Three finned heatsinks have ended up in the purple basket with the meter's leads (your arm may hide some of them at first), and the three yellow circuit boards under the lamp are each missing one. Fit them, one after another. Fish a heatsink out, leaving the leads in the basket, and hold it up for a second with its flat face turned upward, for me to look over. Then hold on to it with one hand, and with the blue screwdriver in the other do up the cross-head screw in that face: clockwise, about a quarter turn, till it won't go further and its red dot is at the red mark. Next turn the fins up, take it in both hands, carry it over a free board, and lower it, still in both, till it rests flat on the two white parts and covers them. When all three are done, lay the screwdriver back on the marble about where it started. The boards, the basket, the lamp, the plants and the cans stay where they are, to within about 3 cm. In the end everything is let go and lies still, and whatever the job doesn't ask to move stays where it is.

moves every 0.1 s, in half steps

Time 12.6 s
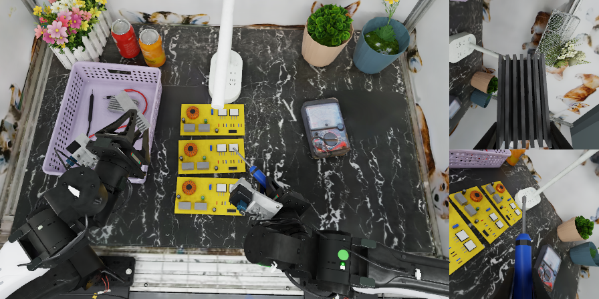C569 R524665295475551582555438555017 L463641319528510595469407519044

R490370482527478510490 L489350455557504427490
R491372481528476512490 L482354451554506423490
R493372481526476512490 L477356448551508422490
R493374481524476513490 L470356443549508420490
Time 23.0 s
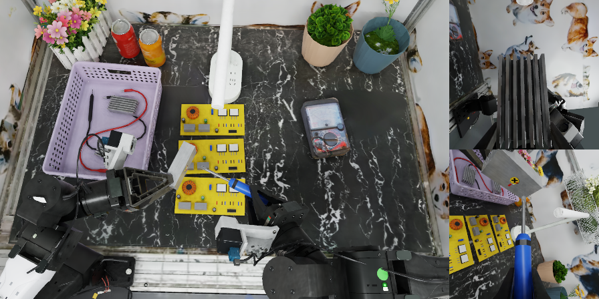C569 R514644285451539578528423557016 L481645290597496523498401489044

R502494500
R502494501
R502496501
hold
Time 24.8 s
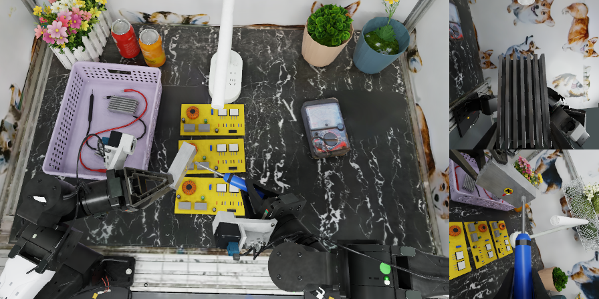C569 R511642287447538576527423558016 L481645290597496523499401490044

R476526495
R479524497
R479522497
R481522496
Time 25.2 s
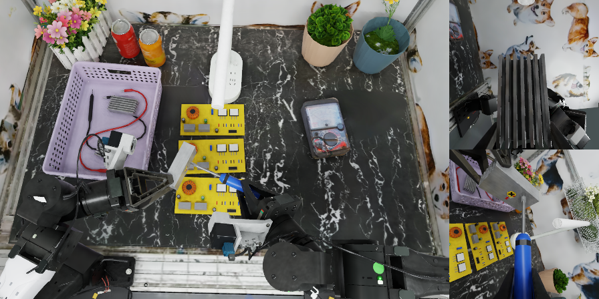C569 R510642287447538576527423558016 L481645290597496523499401490044

R483522496
R485522497
R487522497
R487522497
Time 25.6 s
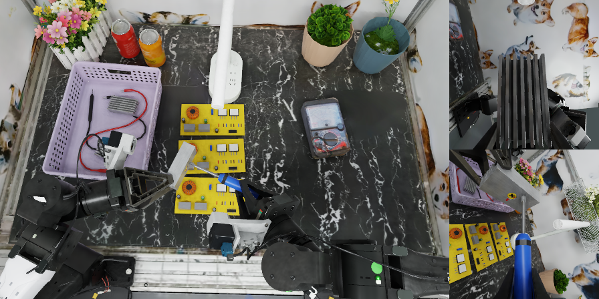C569 R509642287446538575527423558016 L481645290597496523499401490044

R489522496
R489520496
R493510498
R496502499
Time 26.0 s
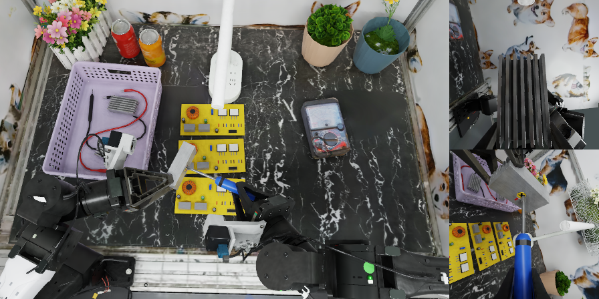C569 R508645287446539574524423559016 L481645290597496524499401490044

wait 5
R498500499
hold
R498502499
R498504499
R498506499
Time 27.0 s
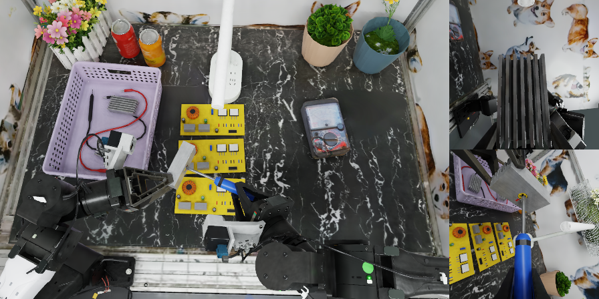C569 R508645287446539574524423559016 L480645291597496524499401490044

R498506499
R498504499
R498502500
R500500502
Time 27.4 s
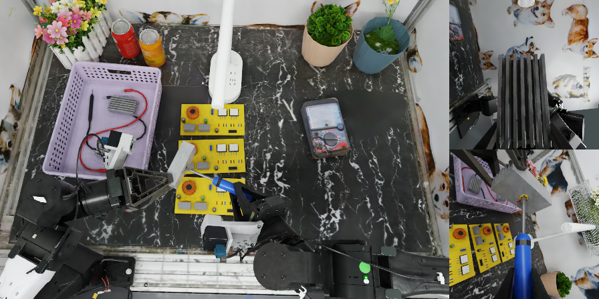C569 R507646287446539574525423559016 L480645291597496524499401490044

R500498502
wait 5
R498498500
R498498500485500506490
R499496502470500513490
R498496500455498519490
R498498499450498522490 L501498496
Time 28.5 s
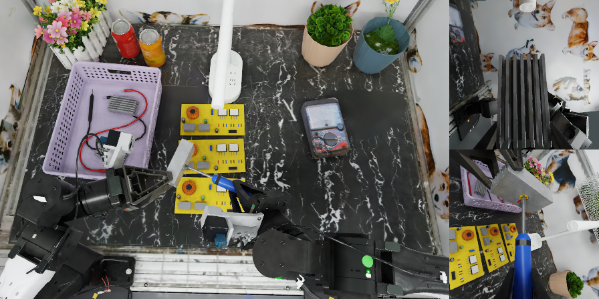C569 R506645288444546569528432568016 L480645292596496526499400490044

R499500494446498525490 L502498493
R499500494446498525490 L502498493
R501500496446498525490 L502498491
R501500496446500523490 L502498491
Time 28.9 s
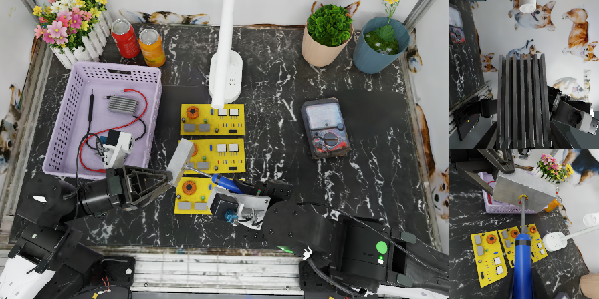C569 R506646288437556555533455583016 L480645292596497527499400490044

R501500496444500524490 L502498491
R501500496444502524490 L502498493
R501502496446502523490 L502498493
R501502496446502523490 L502498493
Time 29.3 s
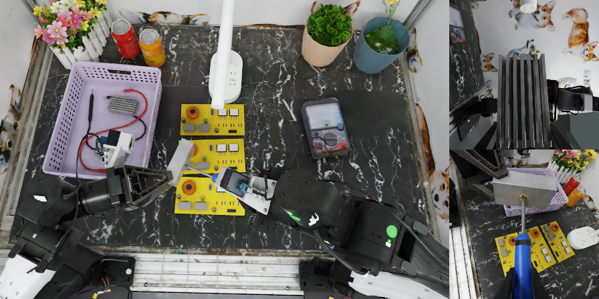C569 R507646288430561538535482592016 L480645292596497526499400490044

R501500498446502523490 L501498494
R501500498445502521490 L501496494
R502498500445502521490 L501496494
R502498500445504521490 L501496496
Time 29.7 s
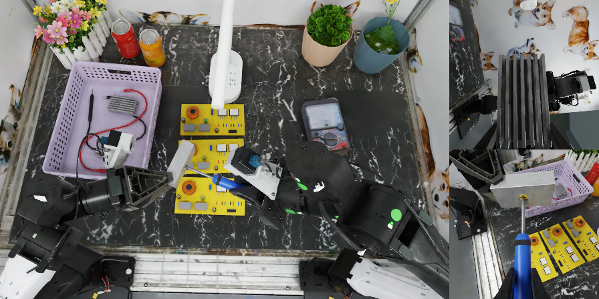C569 R507646287423561521534511593016 L480645291597497525499400490044

R500498502445504521490 L499496496
R500498502447504521490 L500496498
R501500504447504519490 L500496498
R501500504447504519490
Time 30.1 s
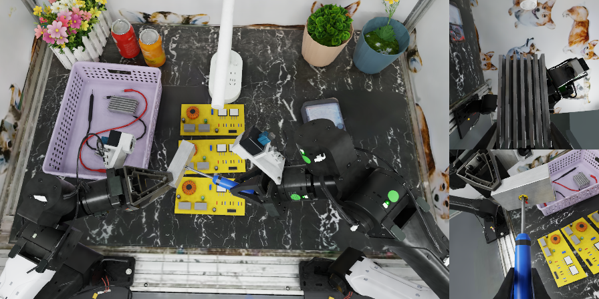C569 R507646287417556504531539587016 L480645291597497525499400490044

R499502506447504519490
R499504506447506519490
R500508508445506519490
R500510510447506519490
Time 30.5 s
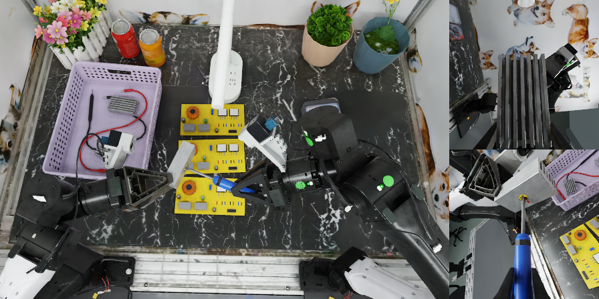C569 R507645286412546490525564573016 L480645291597496524499401490044

R499510513447504519490
R499510513446504517490
R499510513462506511490
R499510513476506504490
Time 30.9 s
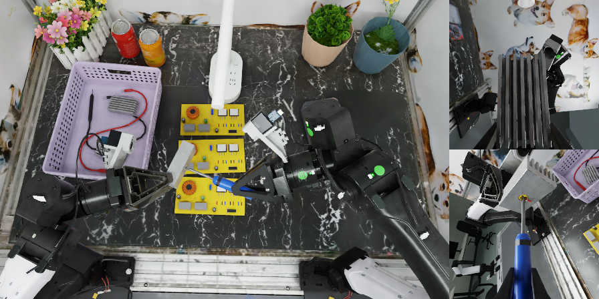C569 R507645286408534480517580557016 L480645291597496524499401490044

R499510513487506499490
R501512514491508498490
R501512514493506498490
R501512514495506497490
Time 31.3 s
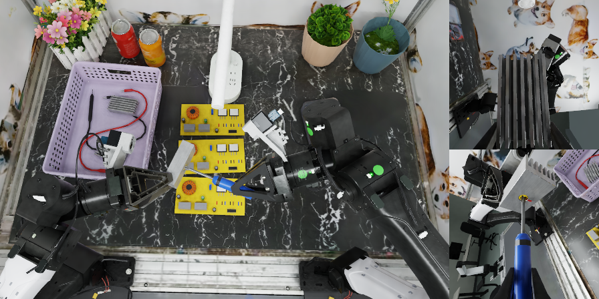C569 R507645286408533480517582555016 L480645291597496524499400490044

R501512514495506497490
R501510512497506497490
R500510510497506497490
R502508510497506497490
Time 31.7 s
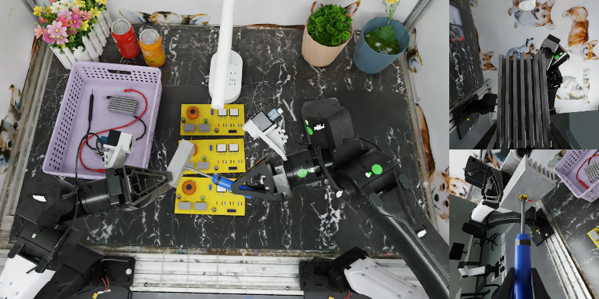C569 R506645287407532480516582554016 L480645291597497525499400491044

R502508508499506496490
R502508508499504496490
R502508508499504496490
R501506506
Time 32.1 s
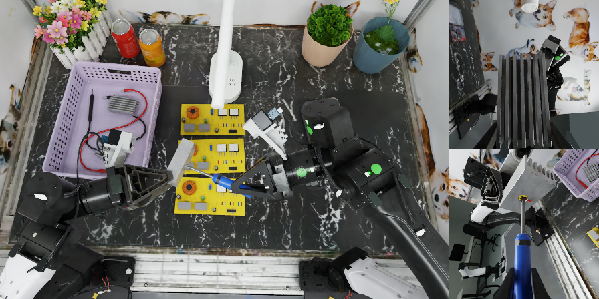C569 R506646287407532480517583553016 L480645292597497526499400492044

R501504504 L501500496
R501504504 L501500496
R500504502 L501500496
R500504502 L501500496
R501504504 L501500496
R500504502 L501500496
R500504502 L501500496
R500504502 L501500496
R500504502 L501500496
R500504502 L501500496
R521506495 L501500496
R540508486 L501500496
R557514482501504496490 L501500496
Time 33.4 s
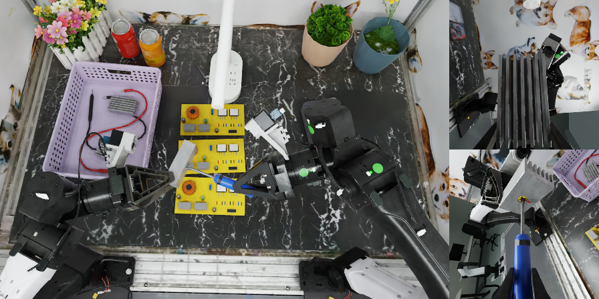C569 R508646287407532480516582554017 L481646291597498523499400492044

R569518479500506492490
R567542496501518479490 L492498510501492498490
R560564510503526470490 L490496517501488498490
R528558495509516475490 L497514538501484506490
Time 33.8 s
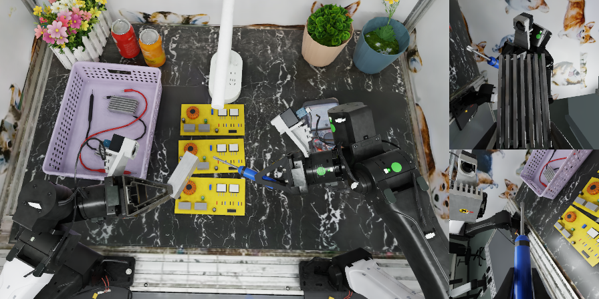C569 R518654294410544497537579549017 L481642285599493515496401484044

R512546499513514478490 L503534549501486514490
R503532512518518481490 L513548553508492525490
R495526522521520483490 L516550552517498529490
R491526525521522485490 L518550549526504533490
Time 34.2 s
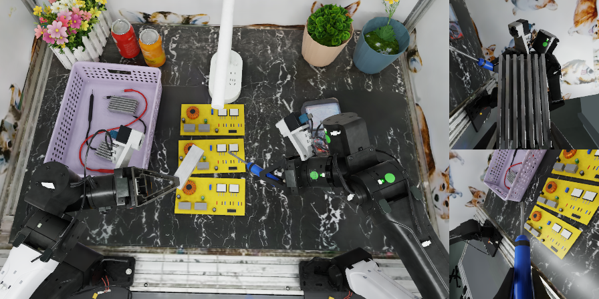C569 R523667300423562516562566541017 L483646291599501514504403475044

R491524525521522485490 L516556548531506534490
R491526525521522485490 L515564546533508535490
R491526525522522482490 L513568544533510535490
R491530525522524482490 L510570543533512535490
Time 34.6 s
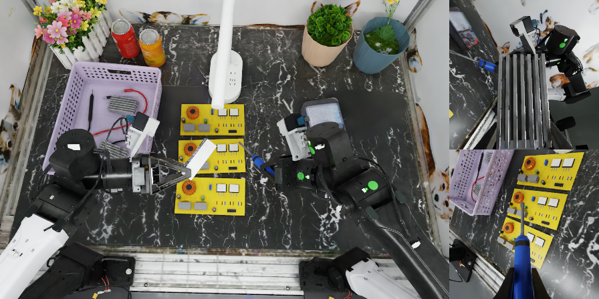C569 R525677307440572534580552531017 L487654298599514508516411457044

R491532525522524480490 L508572543533512535490
R490536527522524480490 L505572540535514535490
R490538529522524480490 L505576538536516537490
R490542529522526480490 L501580537534516537490
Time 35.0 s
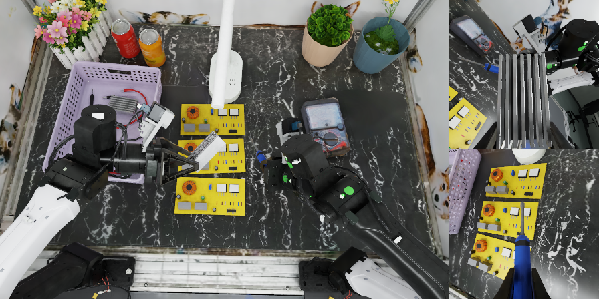C569 R528687312461577550592535518017 L490661305597525503521425437044

R490542529522526480490 L497582538532516538490
R490540527522528480490 L491584539532516538490
R492540527522528480490 L487586542530516540490
R497540523522528480490 L483586541529516542490
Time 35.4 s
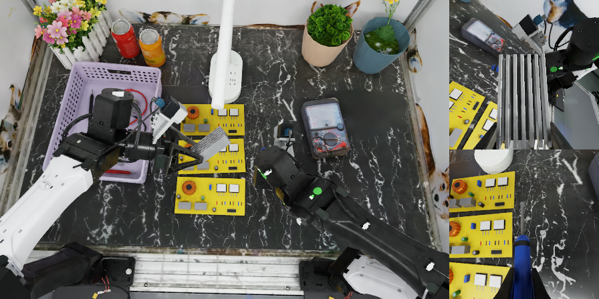C569 R530697317485577562598519501017 L491668312593537499522443420044

R501542522522530480490 L480584538529516542490
R505544519522530480490 L476584537527518543490
R507546519520530481490 L471586536525520543490
R508554515520526481490 L467584535523520544490
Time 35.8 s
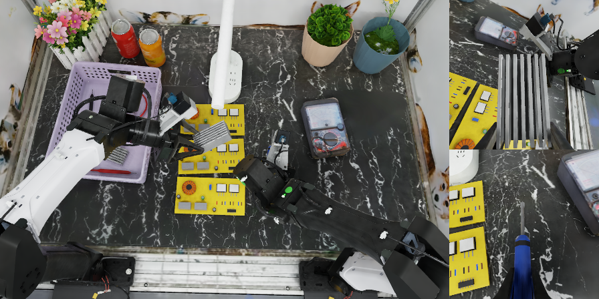C569 R534707322511570571598505481017 L490675321587549499519465408044

R509560512520524481490 L464582529521520544490
R501546504515514486490 L464568515511514538490
R493544498511506493490 L462568515509514539490
R485540495506498501490 L461568516509514537490
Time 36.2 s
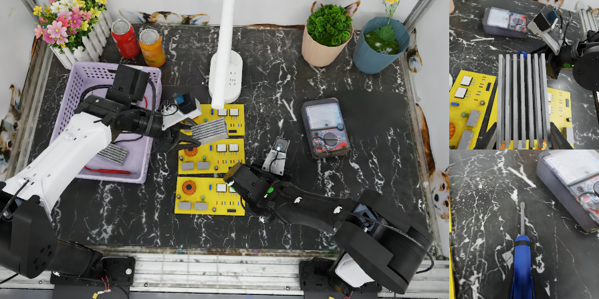C569 R538716324527561574594498467017 L488681328581559501513484402044

R480536493500492502490 L464564513502512534490
R477530489496488501490 L463564509500512535490
R472516488494488501490 L464558504498510533490
R472514488494486501490 L464556503497510532490
